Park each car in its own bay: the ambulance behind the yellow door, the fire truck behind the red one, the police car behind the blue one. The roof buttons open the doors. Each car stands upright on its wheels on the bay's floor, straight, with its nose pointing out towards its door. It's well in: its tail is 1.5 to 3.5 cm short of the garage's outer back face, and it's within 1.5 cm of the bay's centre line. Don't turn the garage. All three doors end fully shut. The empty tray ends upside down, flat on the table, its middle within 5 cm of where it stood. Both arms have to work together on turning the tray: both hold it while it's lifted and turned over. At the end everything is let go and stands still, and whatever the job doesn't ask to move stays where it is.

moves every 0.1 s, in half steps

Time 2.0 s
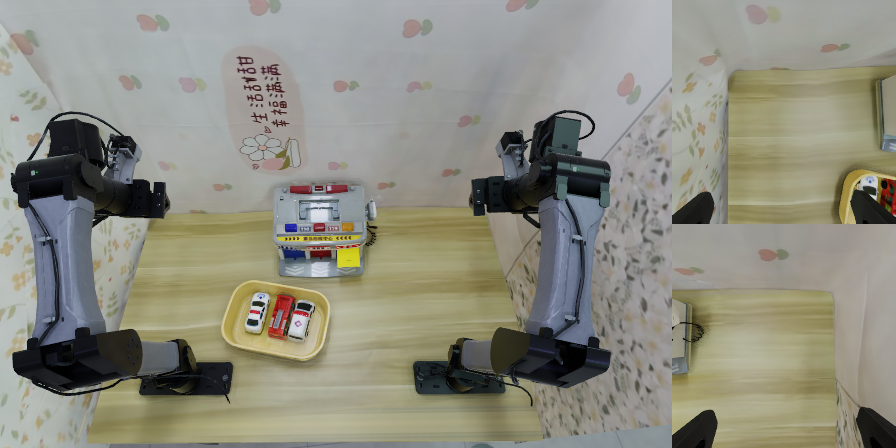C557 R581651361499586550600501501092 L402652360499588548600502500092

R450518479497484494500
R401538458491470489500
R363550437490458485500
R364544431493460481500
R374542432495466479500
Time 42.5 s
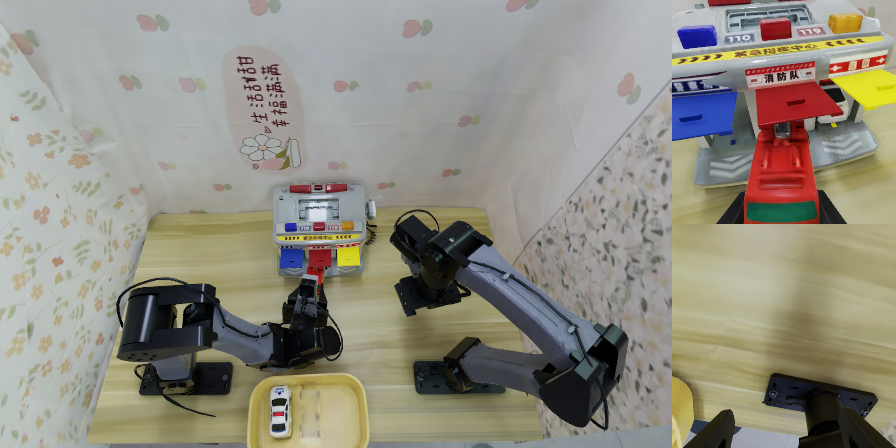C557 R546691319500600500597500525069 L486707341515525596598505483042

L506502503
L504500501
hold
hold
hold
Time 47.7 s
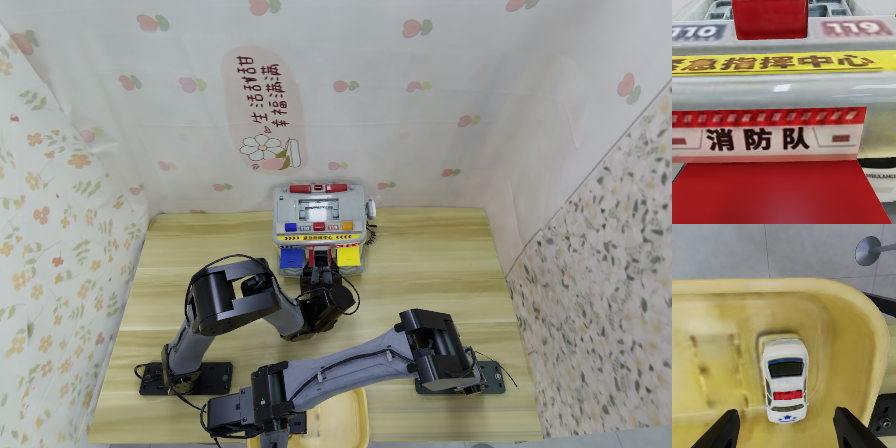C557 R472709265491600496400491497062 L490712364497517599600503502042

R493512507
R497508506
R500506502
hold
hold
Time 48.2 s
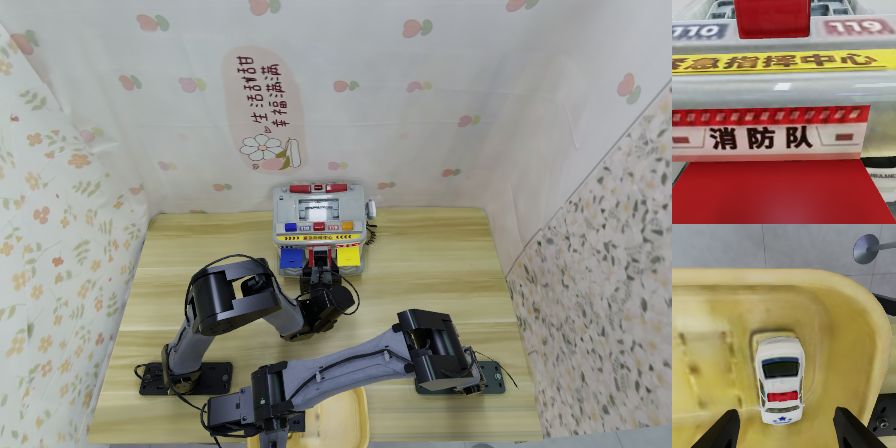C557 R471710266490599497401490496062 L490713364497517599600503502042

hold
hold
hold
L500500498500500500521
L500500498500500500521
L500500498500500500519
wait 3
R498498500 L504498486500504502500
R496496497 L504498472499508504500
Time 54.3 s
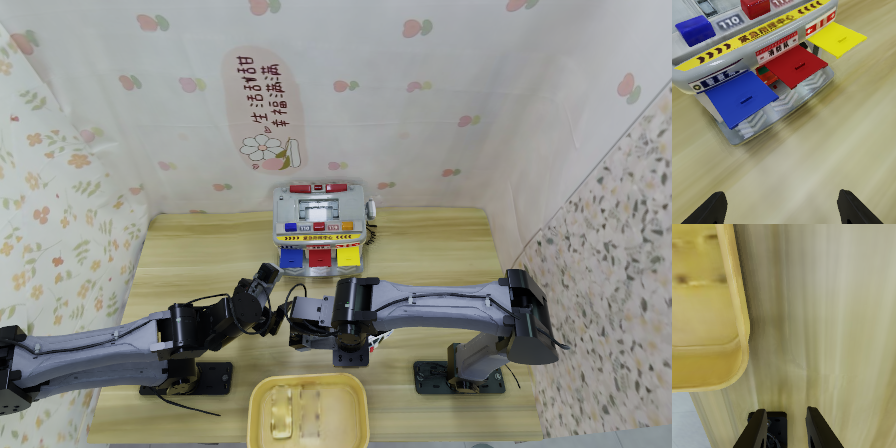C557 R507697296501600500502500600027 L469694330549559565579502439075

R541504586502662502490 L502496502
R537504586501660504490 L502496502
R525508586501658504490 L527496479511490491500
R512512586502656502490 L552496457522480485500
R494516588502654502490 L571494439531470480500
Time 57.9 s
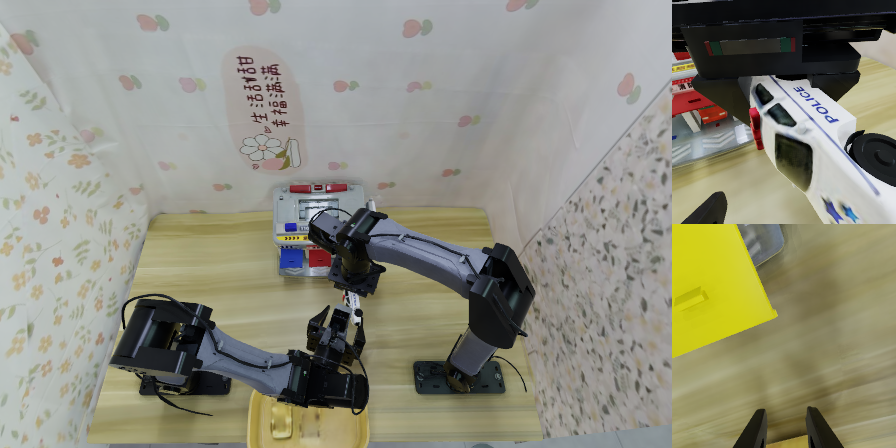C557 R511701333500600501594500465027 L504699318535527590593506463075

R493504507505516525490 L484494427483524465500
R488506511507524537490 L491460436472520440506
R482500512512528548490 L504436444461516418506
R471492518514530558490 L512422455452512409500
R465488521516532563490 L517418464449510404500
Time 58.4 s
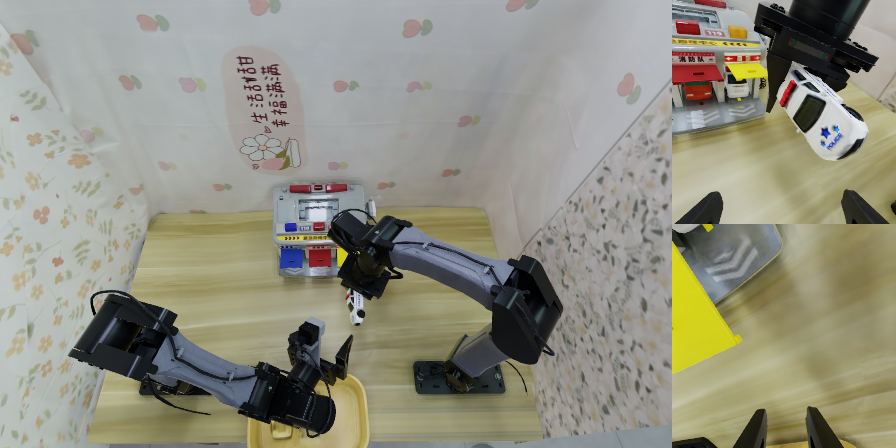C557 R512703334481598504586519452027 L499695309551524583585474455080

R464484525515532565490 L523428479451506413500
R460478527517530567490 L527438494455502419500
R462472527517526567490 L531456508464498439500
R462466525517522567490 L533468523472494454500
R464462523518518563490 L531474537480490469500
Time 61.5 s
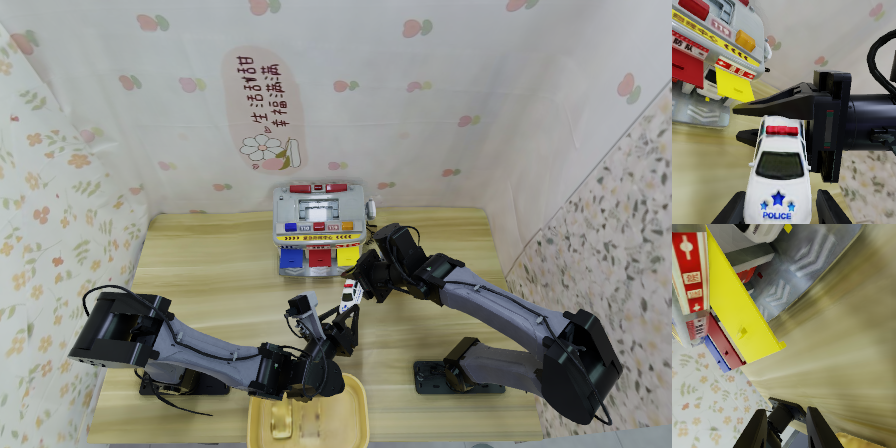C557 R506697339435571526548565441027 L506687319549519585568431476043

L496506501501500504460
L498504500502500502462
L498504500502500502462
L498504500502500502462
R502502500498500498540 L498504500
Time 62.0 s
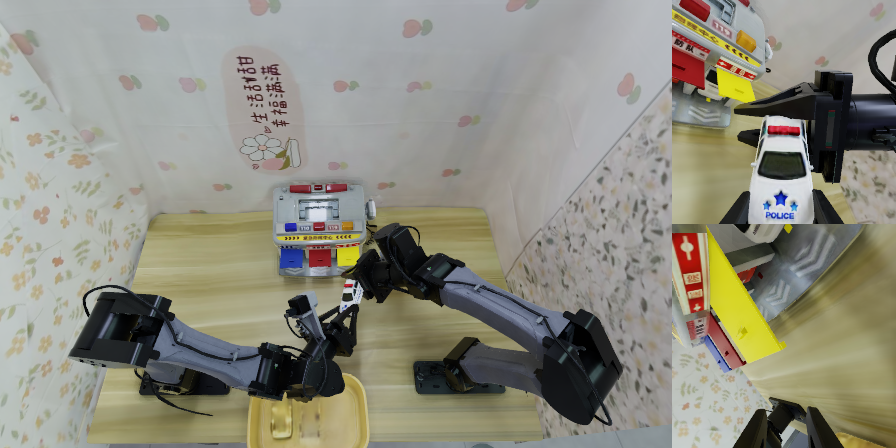C557 R506697339435571526548565441030 L506687319549519585568431476039

R502502500498500498540 L498504500
R502502500498500498540
R500502498498500498510 L496502499
R500500500500500498505
hold
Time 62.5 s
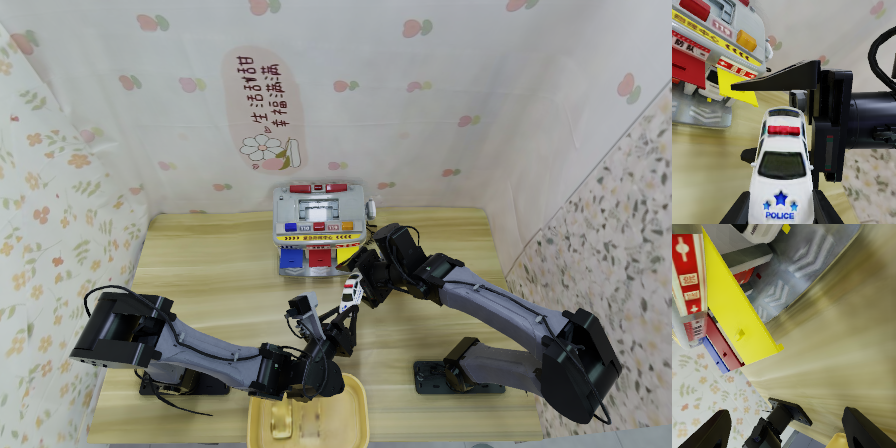C557 R507697339435572525548565441074 L506687319549519585569432475039

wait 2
R516490502504506503500
R532478504509510507500
R552464505518516513500 L499498496
R568458505524522517500 L497498494500502500490
R575460498528524518500 L494500487500504500490
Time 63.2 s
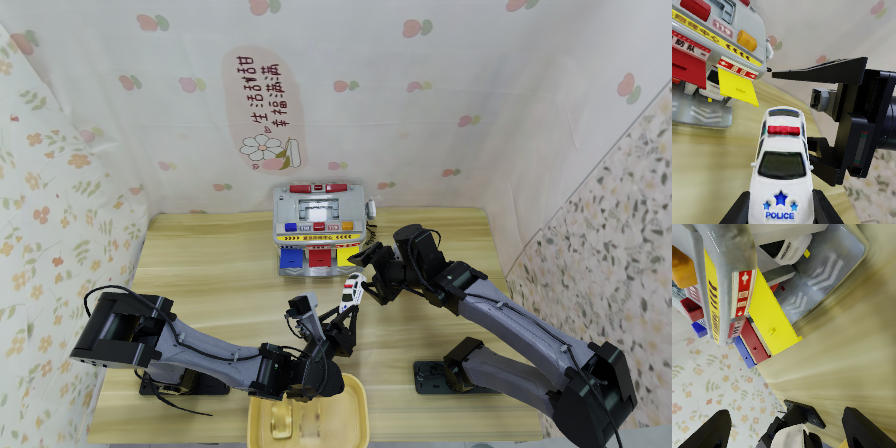C557 R514689341432563538537575445074 L506688319549519585569432475039

R575462496530524518500 L490500483500506500490
R557476508546518486500 L491504479513510526490
R541492522561512452500 L493504477527514550490
R519498523570504431500 L481510489537514568490
R513492522575500423500 L468518500542510576490
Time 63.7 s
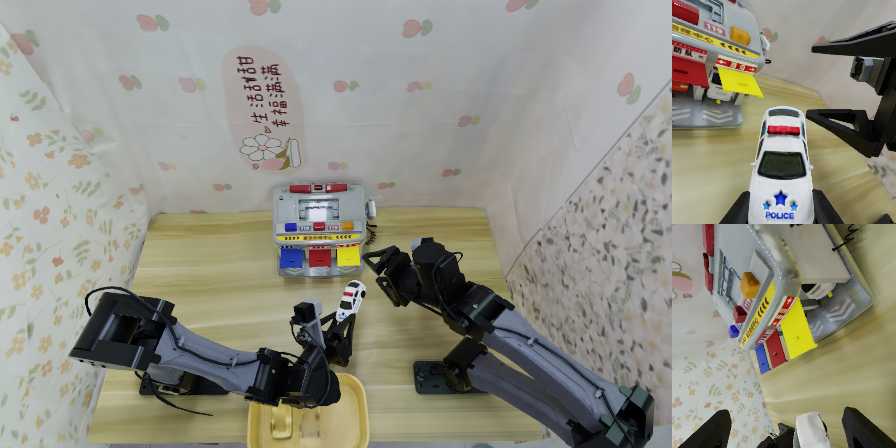C557 R520683340440554559546584469074 L504691316551522583580452464039

R513478520577500424500 L445536517540506576490
R511468520579498426500 L429552529538502576490
R509456523578496434487 L418564537529498567490
R506448527575496442487 L416566541523494556490
R493444537571496453478 L419550545513490534490
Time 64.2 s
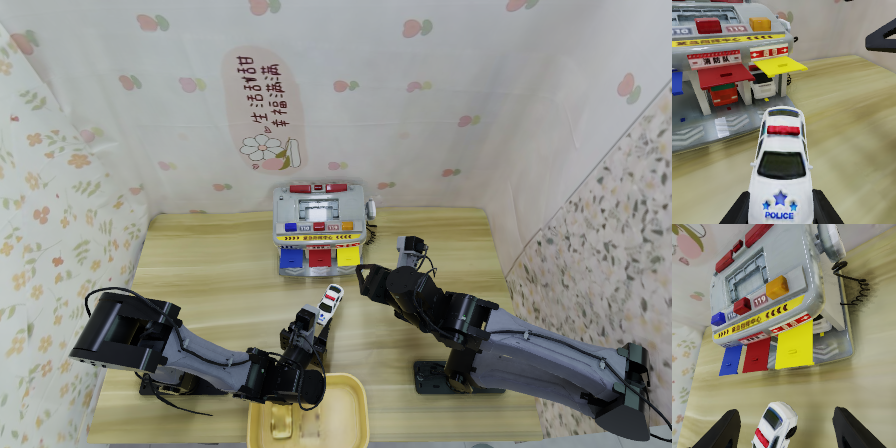C557 R518682339455550574579561507058 L491704321543527586590497456039

R478444541570496463485 L423536546507488519490
R466454544568498473478 L429520561501480504490
R458464541567500481485 L435508574497472495490
R461484533564502489477 L450500574493472491490
R466486528561502496485 L461502561491478493490
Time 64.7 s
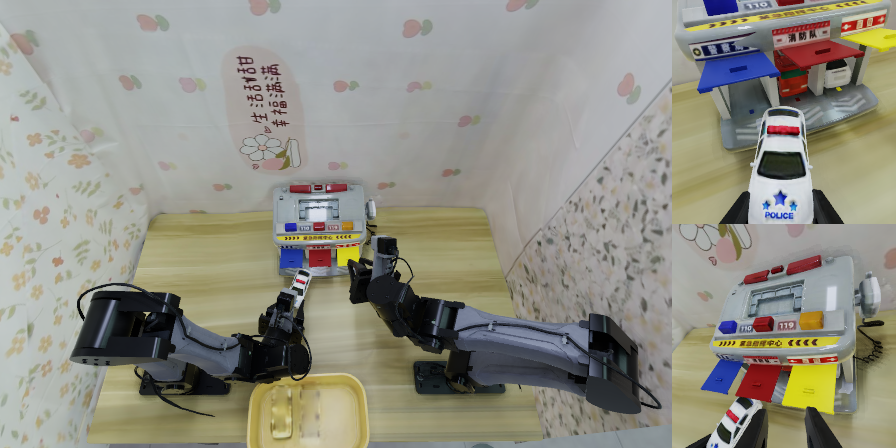C557 R510683344459534585589535529022 L474711334524530592596507472039

R481484520558502504481 L474500545491486491490
R492474513557502512488 L479496537491488489490
R510494503545502508495 L485490534491490489490
R523518495536500503500 L489486537491490489490
R525502495525502507500 L496488526495494491490
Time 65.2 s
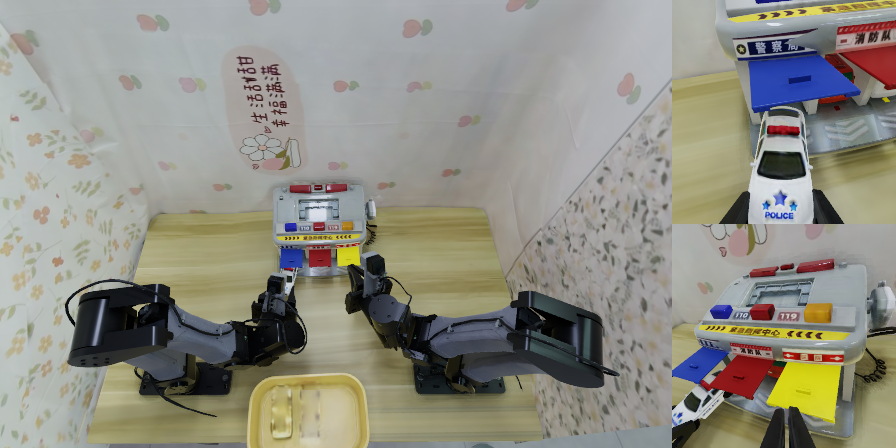C557 R509693345458519589590519539004 L468712342515534593598504482039

R517480496518502513500 L504488513497498492490
R508456499516504518500 L512488504499502492490
R510464499512504514500 L512488502499502492490
R510474497509504509500 L510488503499502492490
R512480498507504507500 L510488503499500492490
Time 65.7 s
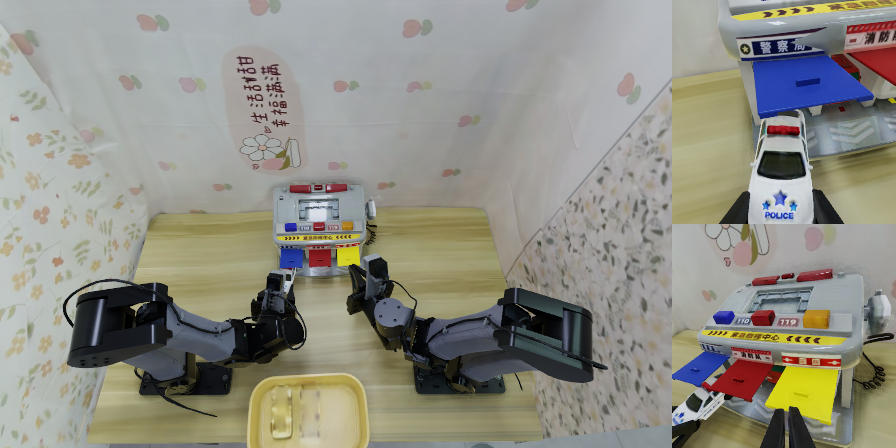C557 R509691345457513589589520540004 L468712343515536592598504482039

R510484497507504507500 L510488503499500492490
R510488499505502507500 L508490503501500494490
R504492499 L506492503
L506492501
L506494501
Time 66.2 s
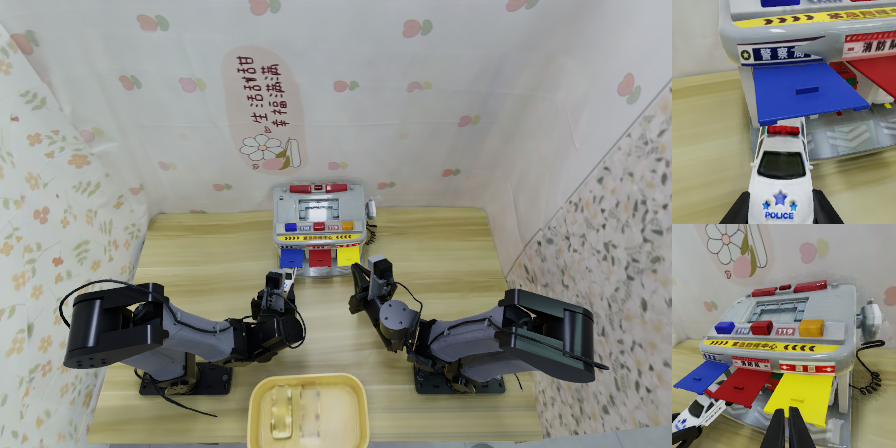C557 R510688345458509590589522539004 L468711343516535592598502482039

L504496501
L504496501
L504496501
L504498501
hold
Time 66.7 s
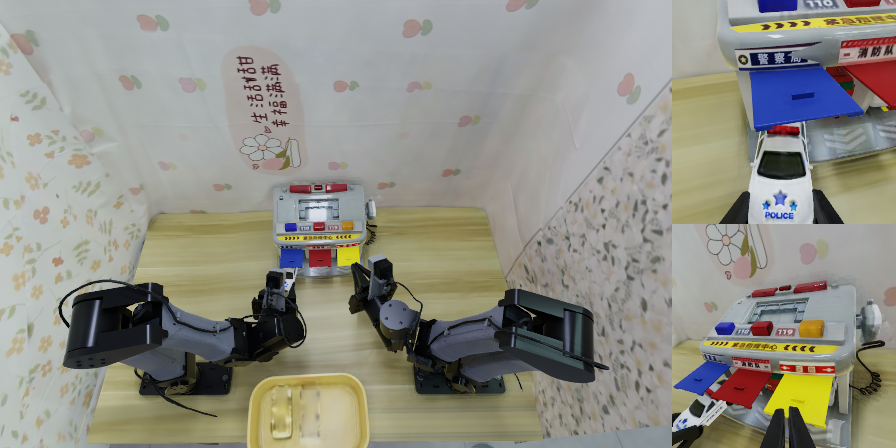C557 R510688345458509590589522539004 L469710343516535592598501482039

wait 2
L500504498
L501506496500502502490
L502506502499498504490
L503508510499496504490
R496510528497510495500 L505508519499492504490
R492518555493520491500 L503512525497490506490
R489538563490522483500 L506512531497488506490
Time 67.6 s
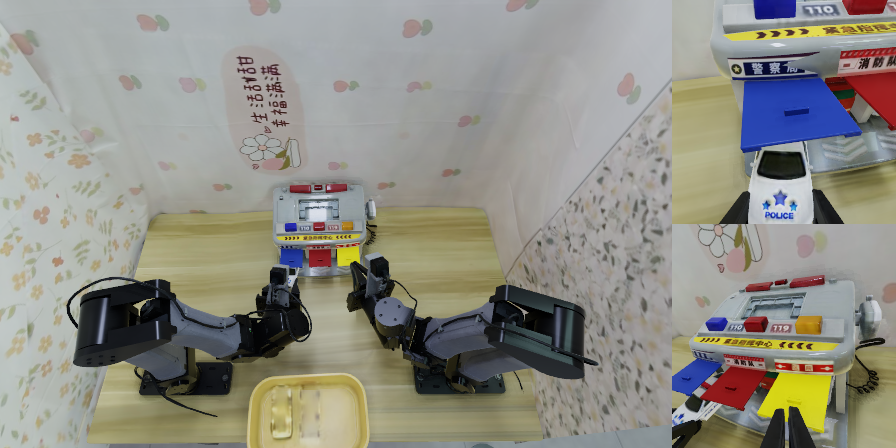C557 R509691348462512592591519536004 L471709346513535593599500486039

R492550559489522480500 L508512533497488506490
R499566536487514476500 L509512536502488502490
R505574523487510476500 L511508538504488499490
R505570523487510478500 L509506540509488495490
R504564531489512480500 L509502540511488493490
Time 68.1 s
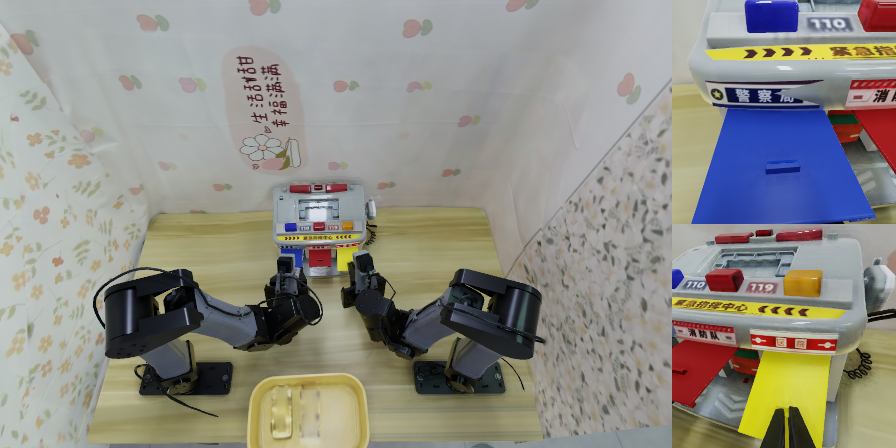C557 R509704353470524592595507530004 L473710353506533594600498494039

R501552540492516485500 L505502539513488492490
R502548547492518487500 L503502539515486492490
R501538551493518491500 L501502536515486492490
R505530553495518493500 L499502534513486494490
R505526549497518495500 L498502530511488495490
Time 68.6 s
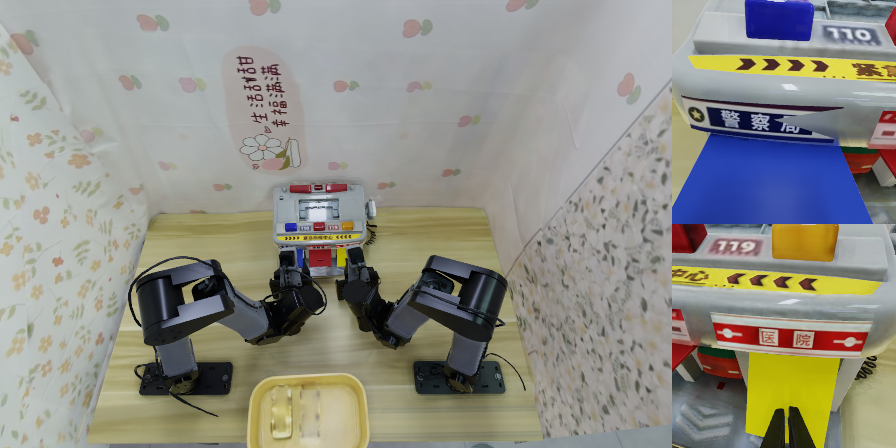C557 R508711361478529593597501522004 L474711360501527596600493501039

R506524543497516495500 L496504528508488497490
R507520535498514498500 L491518519503492505490
R508514531498512500500 L490532513496492512490
R509510523498510500500 L489530507496494514490
R505506519500508500500 L487524504496496512490
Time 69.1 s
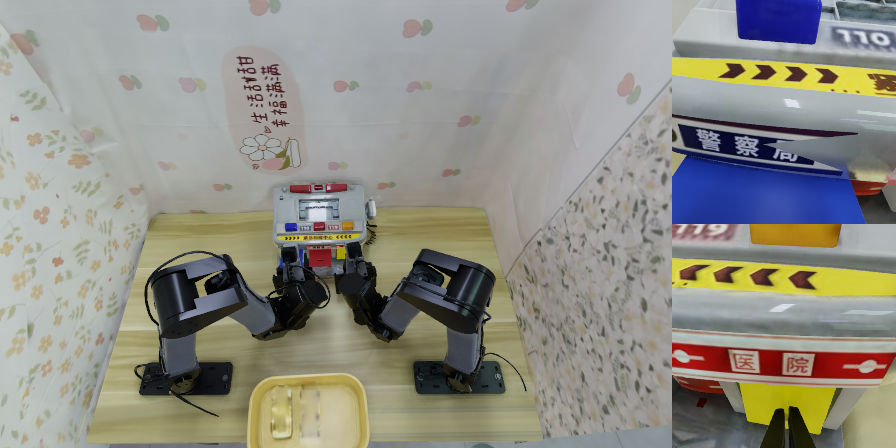C557 R508713365482530594598500519004 L475712363498525597600493504039

R504508515498508500500 L488522500496498512490
R504508515498508500500 L488522498497498510490
R504508515498508500500 L488522498497498510490
R506510513498508500500 L488522498497498510490
R509510511498506498500 L488518498497498510490
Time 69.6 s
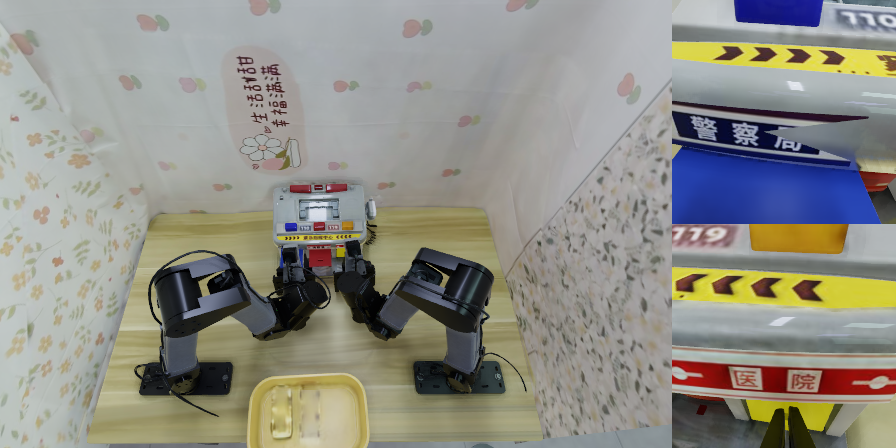C557 R508713366483529594598501517004 L474714363497526597600495504039

R509508507 L490512499497498506490
R506504503 L492508499
L494506499
L494504499
L496502499
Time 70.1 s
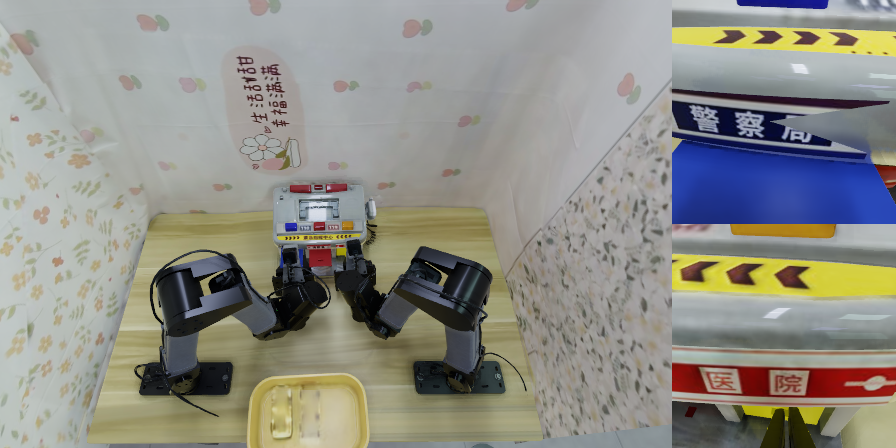C557 R509714367485530594599500516004 L473715363496527596600497505039

hold
hold
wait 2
R507490465492500501500 L498500500500500500517
R512482429484500500500 L498500500500500500517
R523468404466498499505 L498500486500504502515
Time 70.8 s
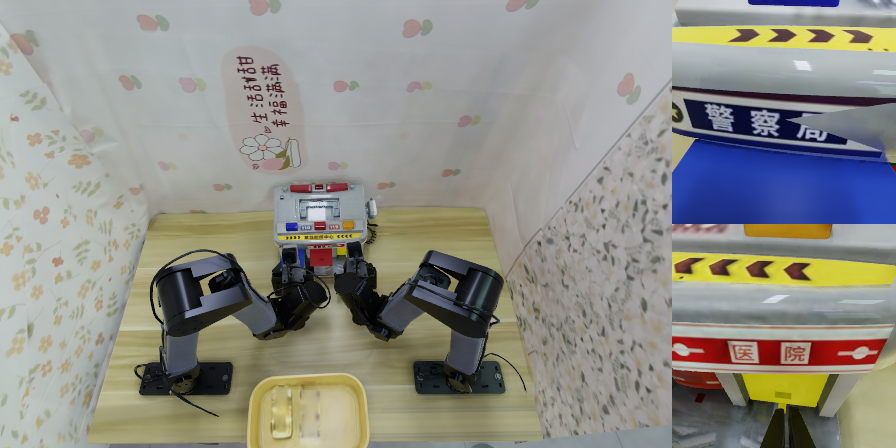C557 R509711362485534593599502516005 L473715363495527596600498506054

R534466396450498499505 L502500470500510502500
R558486399429498490509 L500504456497514504500
R561504395412496482507 L503502446497518504500
R562516383398490478511 L510490459500514500462
R568516372390488479508 L509484477503510496462
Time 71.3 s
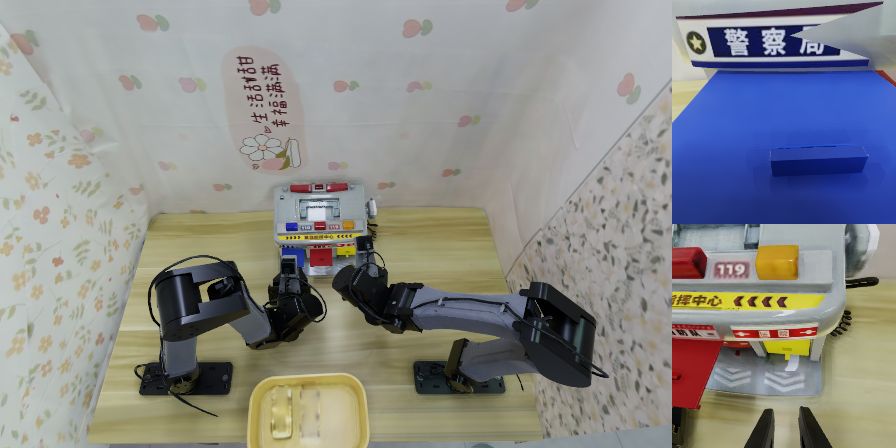C557 R512699348482562577598510515019 L472718357500529596600504499027

R573510363388488481511 L506484501503500492480
R578508359387488483507 L504486515503496492500
R575504353389488485511 L504484531503490490500
R569494352389488487508 L508484544506488489500
R549496380416490493500 L509488550505486491500
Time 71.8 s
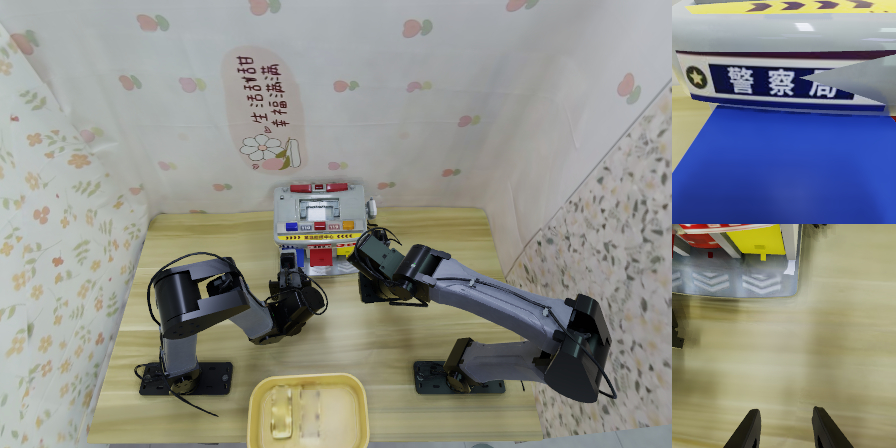C557 R522695332486594531599512510035 L471716361496528596600500504017

R533504408442490494500 L508496545503488492500
R520514430462488495500 L509496536503490492500
R513510449474490496500 L508494529503492492500
R507506463482490500500 L508496517
R506504469486492500500 L505498509
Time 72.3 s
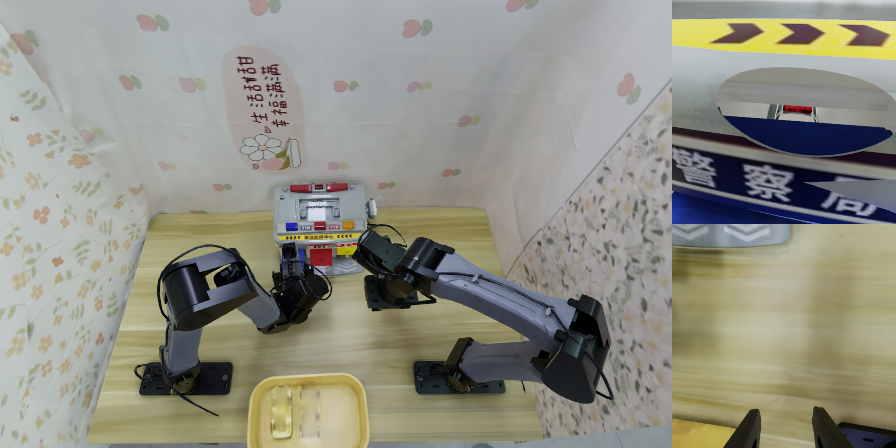C557 R525696325487598516599511510035 L472716367490527596599498511017

R503502476488492500500 L505500505
R502500484492496501500 L506500503
R501500490 L506500503
L506498503
L506498503
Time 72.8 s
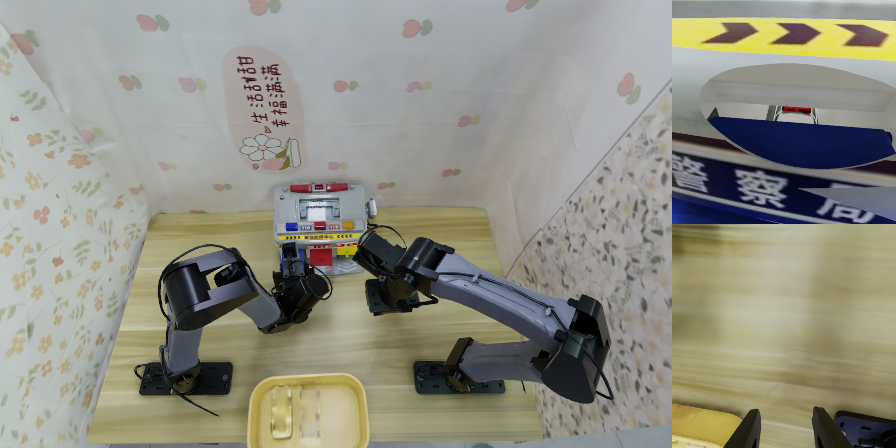C557 R525697322487599510599512512035 L472716367490526596599497511017

L504498503
hold
hold
hold
hold
L500500482500506502500
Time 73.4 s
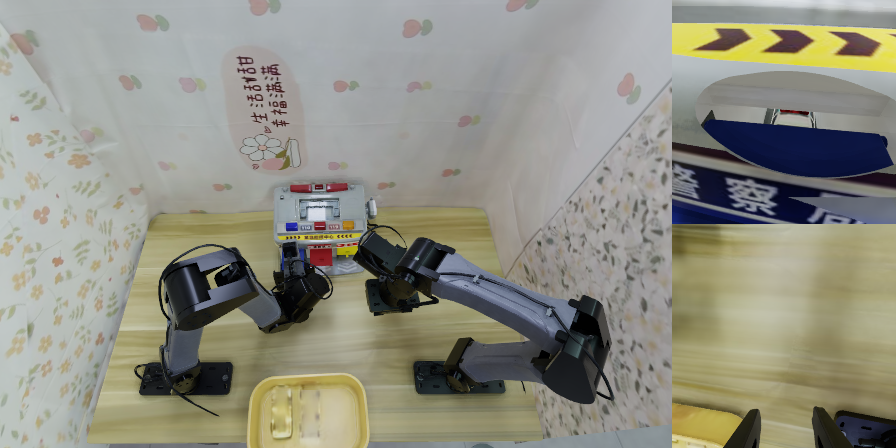C557 R525697322487599510599512512035 L472716368491526596599497511017

L501500466499512504500
L503498436497520506500
L504490414497528506500
L507484422497528504500
L508476424501520496500
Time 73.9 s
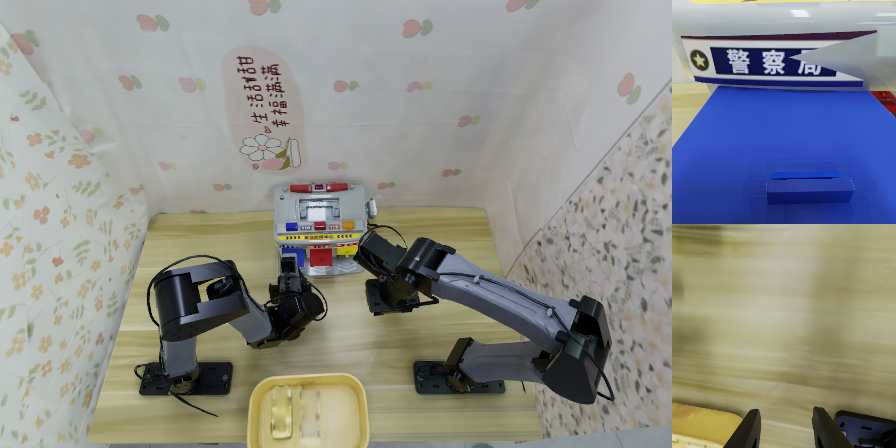C557 R525696322487599511599512512035 L472716357500528596600501500017

L511472421501514492500
L509474418501510490500
L503462420504508488505
L496454423504506488505
L502426442506510485517
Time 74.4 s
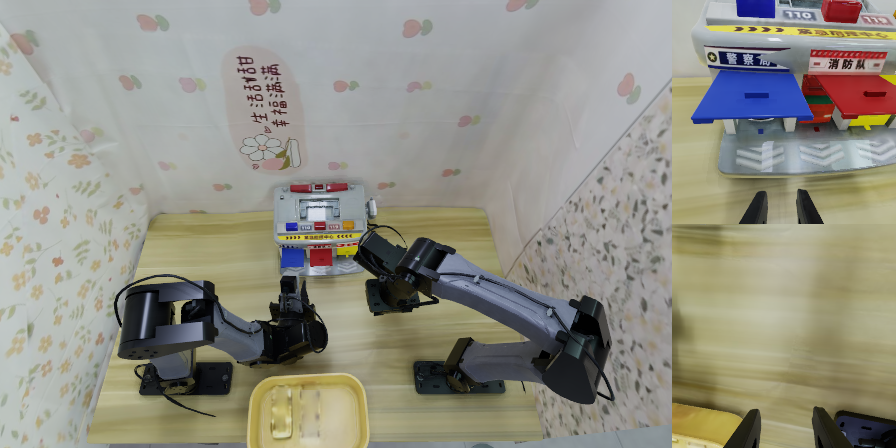C557 R525696322487599511599512512035 L478710342512526596599493490024

L507402463507512481514
L512388487507512479521
L517386494507516481514
L518422502505514491509
L519454509505514497500
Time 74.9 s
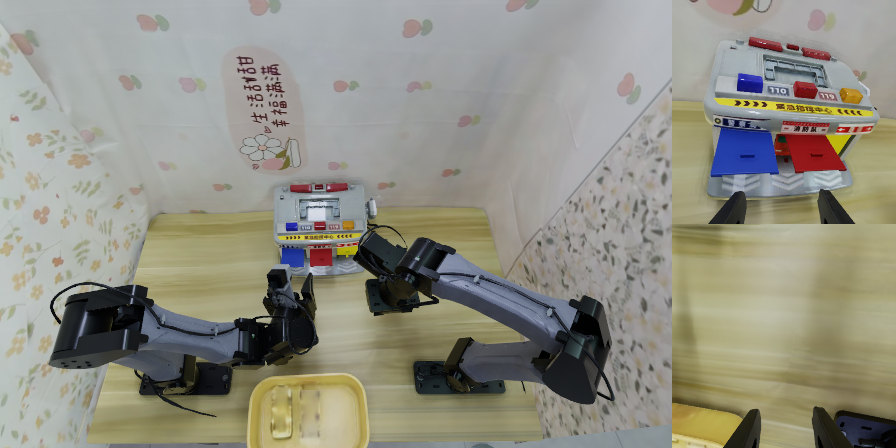C557 R525696322487599511599512512035 L479692341519519596596478485049

L521478511502514500500
L518482513500514498500
L519486511501514496500
L517488510499514496500
L517490510499514496500
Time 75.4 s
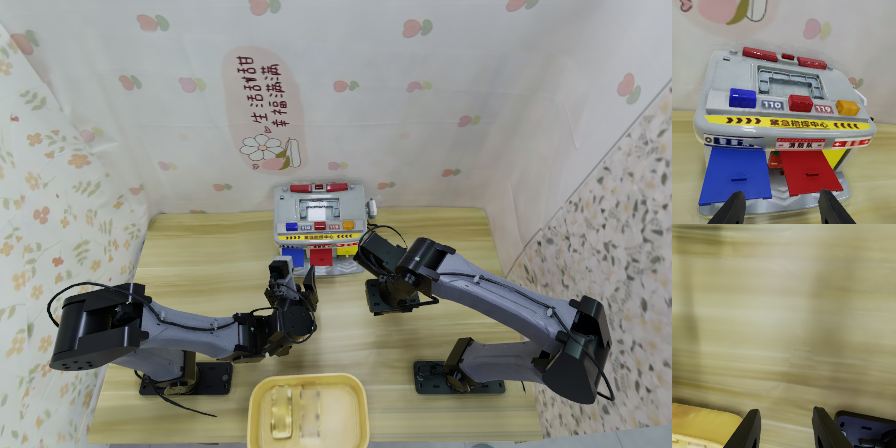C557 R525696322487599511599512512035 L480690345520518596596478484050

L516494504499512496500
L514494498501512496500
L513496494500512498500
L513498494500512500500
L511502493500512500500
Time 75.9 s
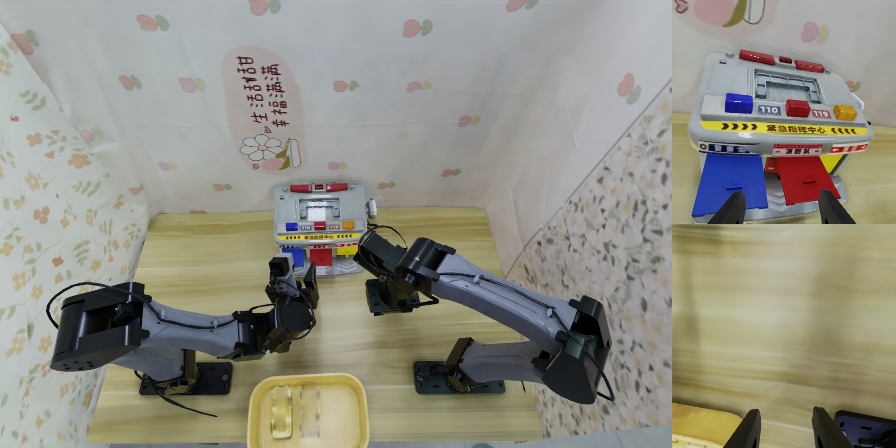C557 R525697322487599510599512512035 L481689346522518596596477482050

L509502493498510500500
L507504493498508500500
L503502494500506500500
hold
hold
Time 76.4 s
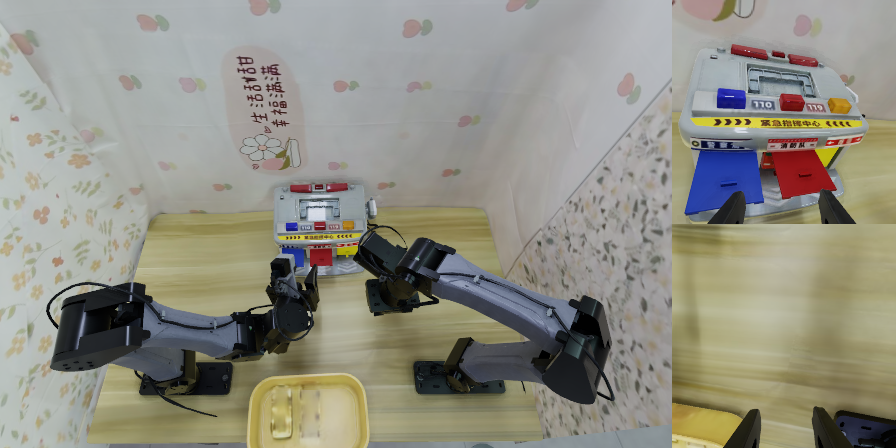C557 R525697322487599510599512512035 L482690345525518595595478479050

L502494498
L502494498
L500494500
L500496500
L500496500
L500496500
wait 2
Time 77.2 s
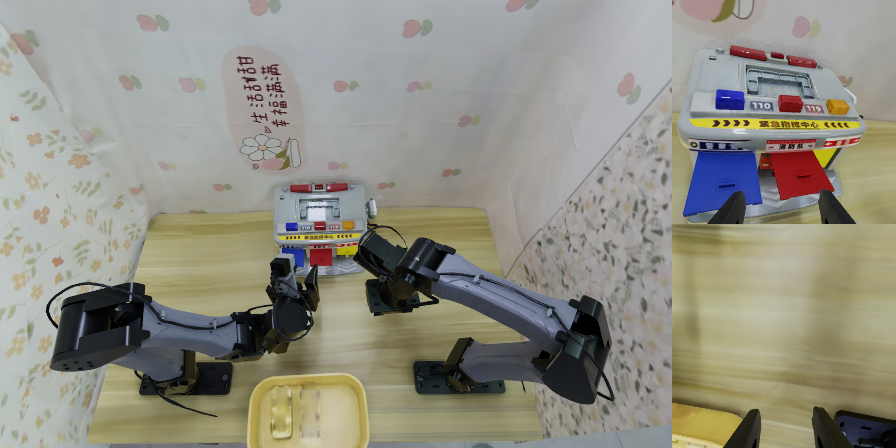C557 R525697322487599510599512512035 L482689345526518595595477479050

hold
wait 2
L500508528497490506500
L502516557497478510500
L504540561496478518500
L506566547493482525500
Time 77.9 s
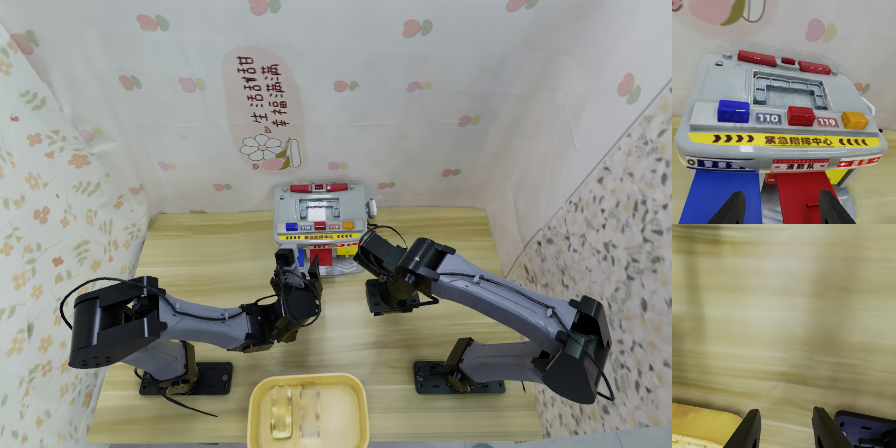C557 R525697322487599510599512512035 L482691352517520596597480486050

L501582524490490531500
L502578514490494529500
L500572518490492527500
L497574524491490525500
L495570534493488523500
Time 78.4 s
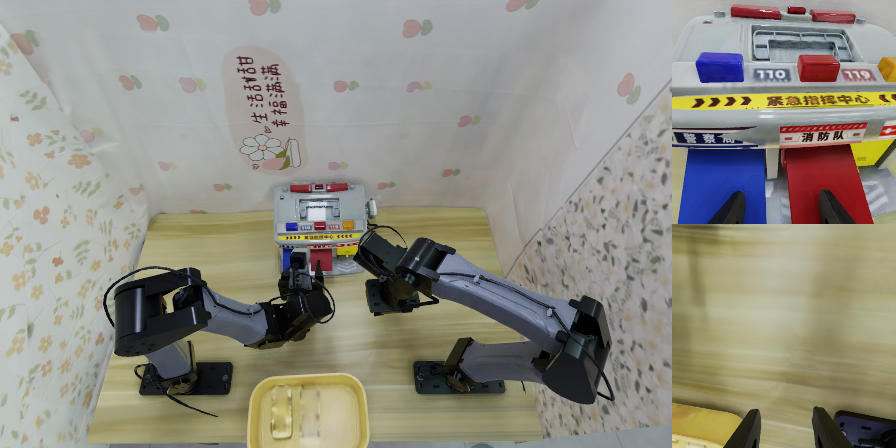C557 R526697322487599510599512512035 L483704355510526596599495491050

L495562538493486519500
L496544530494488513500
L498532530497490508500
L498528530497490508500
L500530530497490508500
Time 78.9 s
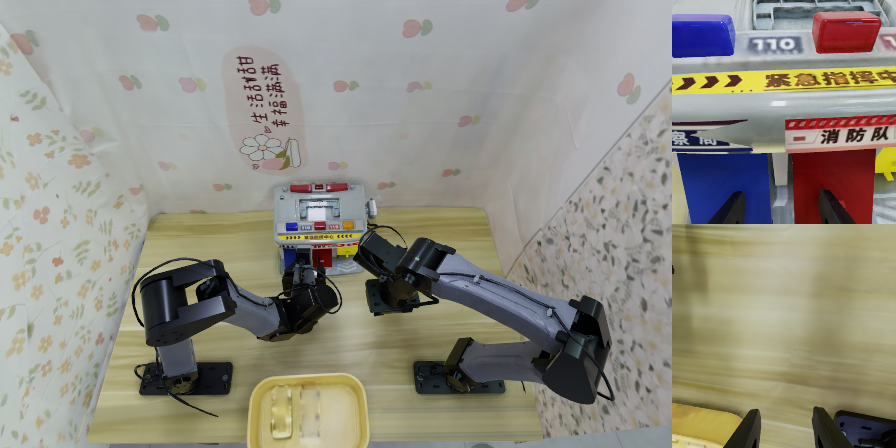C557 R526697322487599510599512512035 L482710360503529596600501496050

L501526524497492506500
L499522520497492506500
L497522522497492506500
L497522524497492504500
L495524522497492506500
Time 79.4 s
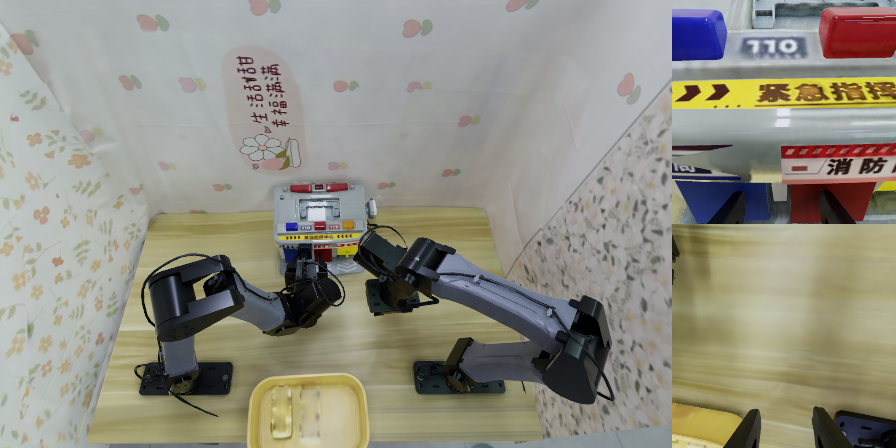C557 R526697322487599510599512512035 L482710363500529596600501499050

L495524520497492506500
L499522520497492504500
L498520518497494504500
L496520514497494506500
L495520509497496506500
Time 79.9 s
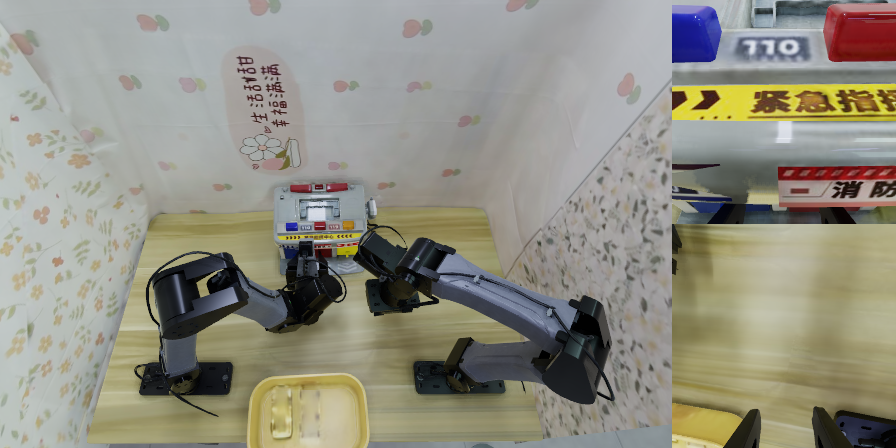C557 R526697322487599510599512512035 L482711365499529596600501501050

L497520510497496506500
L497520510497496506500
L495520509497496506500
L495518507497496504500
L495512503
L498506502
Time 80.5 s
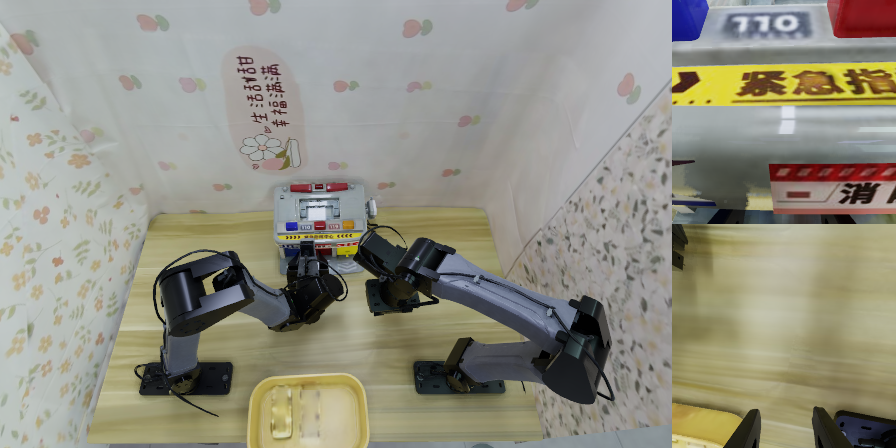C557 R526697322487599510599512512035 L482713366497530595600503502050

L498504502
L496502501
L496502501
hold
hold
L493492463492500501500
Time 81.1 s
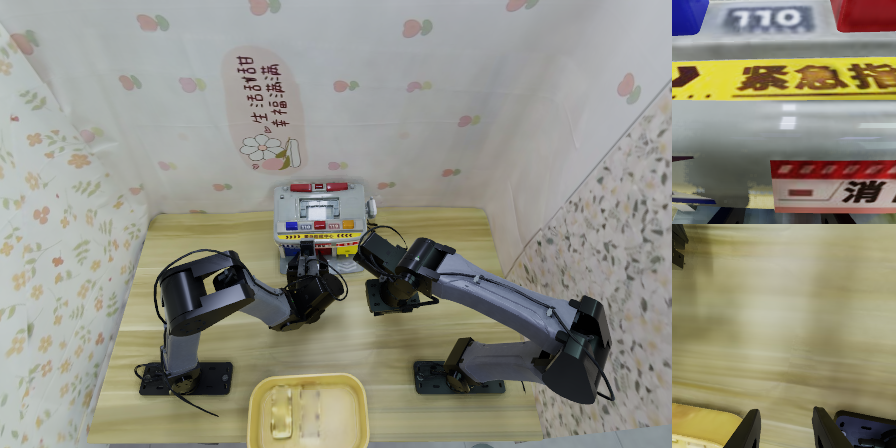C557 R526697322487599510599512512035 L482714366496531595600503503050

L490482424482500500500
L474460383454504496500
L463434356431506489500
L435430342405506489491
L407452326381508498491
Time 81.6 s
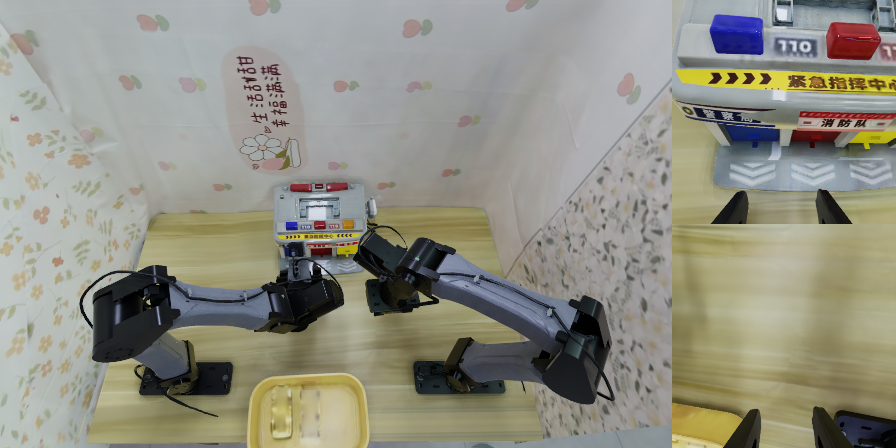C557 R526697322487599510599512512035 L480703351503552585600494501047

R491504460480498499500 L392474303366514506491
R483508419458496498500 L388482289358516507500
R477510386438498498500 L399496278358518507500
R476510364426496494500 L410506276358518507500
R475504357422498495500 L429510270361520501500
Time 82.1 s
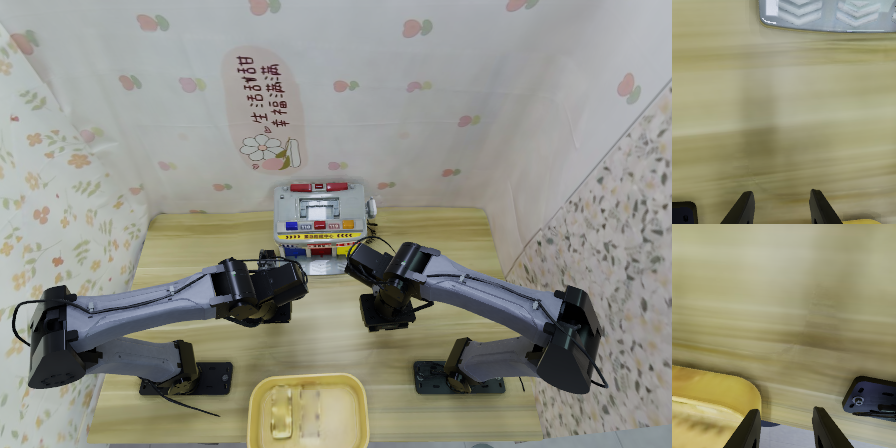C557 R522700308487598486598514512035 L466699317510598517599490501038

R473500355420500495500 L443502270361518495500
R474498351418500493500 L455492272364518487500
R478500350417500491500 L453492271364520487500
R484506354419502489500 L459496297383516486500
R482506364425502490500 L470496324403514485500
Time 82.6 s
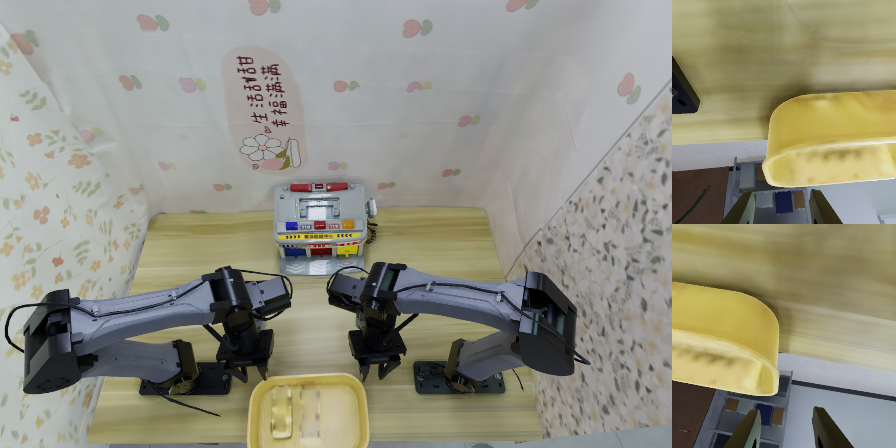C557 R518702282492583445598515509035 L457703282511584447599490505038

R477516390440504496500 L486506367434510483500
R474526412456506500500 L500518399456506482500
R477518444471506502500 L507510436472502484500
R478506467480506501500 L507498461482500487500
R480496483486506502500 L507488475486500488500
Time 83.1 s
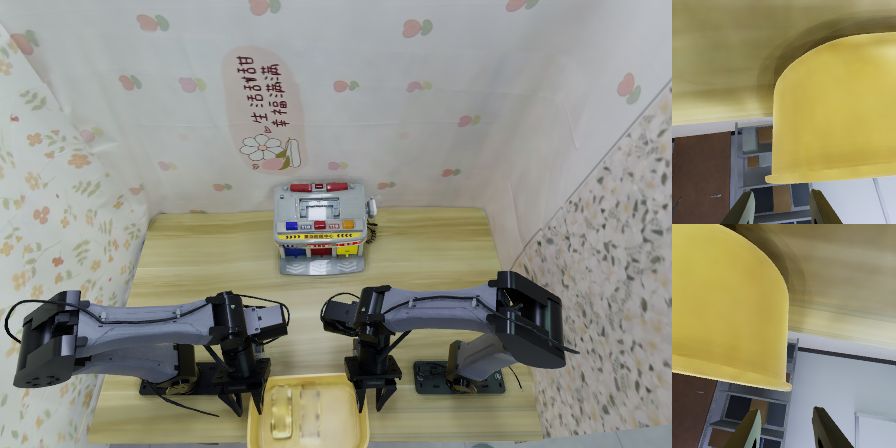C557 R516707270492571430599516505035 L457708270513572432599487505038

R488496486488504498500 L499488476487502490500
R494496485488502496500 L493488475487504492500
R498496486491500495500 L491490475487506494500
R500496488492500497500 L491492479488504496500
R499496492 L494494485492504497500
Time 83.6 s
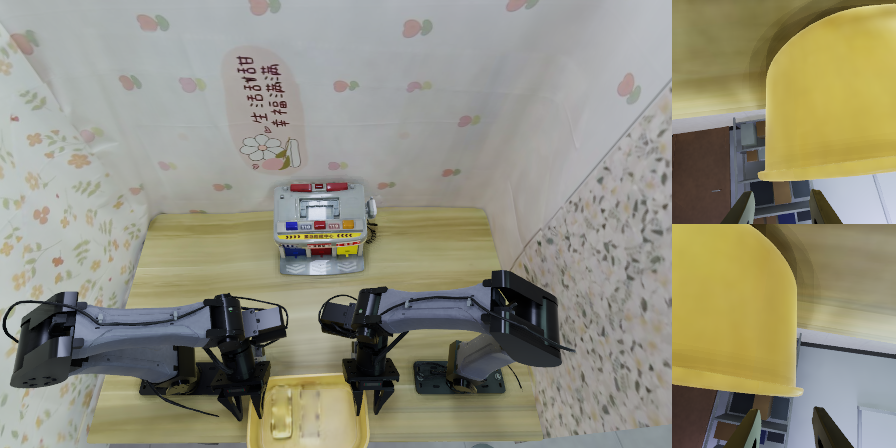C557 R515706269492569428599515503035 L457707267514569429599484505038

R499496496 L495496491
L499498496
hold
hold
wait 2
R500512498503502510494 L500514500506498483492
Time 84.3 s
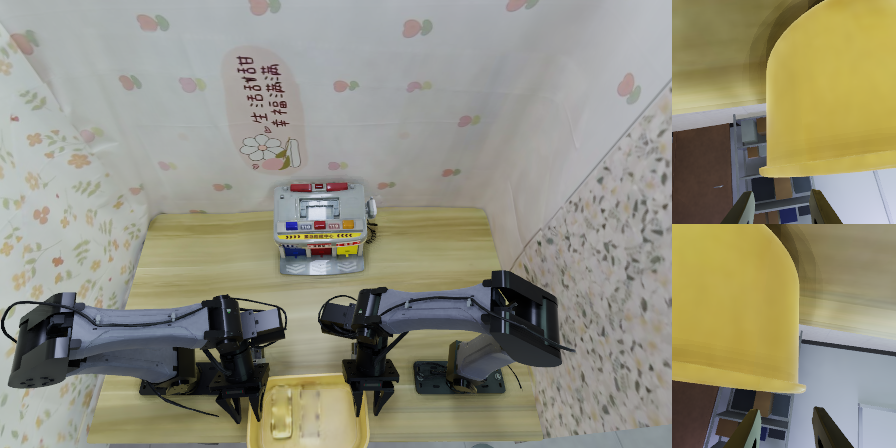C557 R515706268492568427599516503034 L457706266515568428598483504036

R499522494505504521494 L502524498509496463492
R501530492504504513500 L503530496507498479500
R495526495502502502500 L512528500501500504500
R486520500498500498500 L520524501497500520500
R490522499497500494500 L516522502497500524500
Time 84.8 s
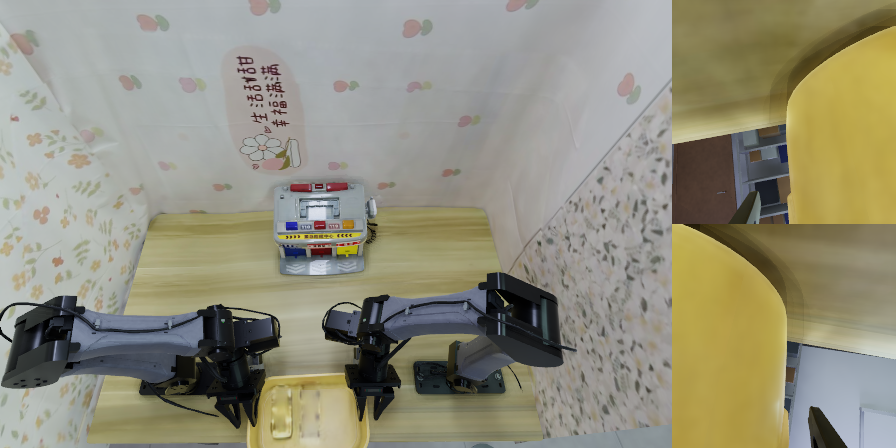C557 R516712267491568427599515502030 L454713265515568428598482503031

R492512499498500498470 L518504504499500508470
R492502501500500502470 L521494507502500498470
R495490503502500502488 L517484506504498499489
R506482503 L507478507
R504476513510500497500 L508472517512498504500
